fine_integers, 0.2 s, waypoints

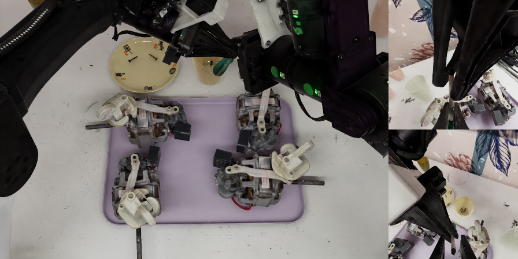R 355 -73 283, 71 44 -55, 50 -87 -4, 17. L 370 -58 245, -28 -91 -31, -92 34 -18, 4. Camera -2 1 728, 44 -1 -90, -1 -100 0
35526,-7316,28302,-24644,-6222,-13101,1671,36977,-5759,24507,10382,-17211,9799,427

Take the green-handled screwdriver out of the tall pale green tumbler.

34704,-7879,29994,-24761,-6326,-12940,1841,36977,-5759,24507,10382,-17211,9799,0
